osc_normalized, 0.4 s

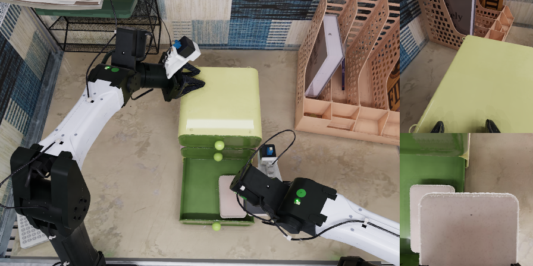R 199 -99 131, 41 3 -91, 3 -100 -2, 59. L 455 60 239, 26 -86 -43, -96 -30 1, 35. Camera 10 40 858, 43 2 -90, 2 -100 -1

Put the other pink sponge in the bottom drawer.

[0.019, 0.290, -0.024, 0.027, -0.001, -0.008, -0.14, 0.000, 0.000, 0.000, 0.000, 0.000, 0.000, 0.24]
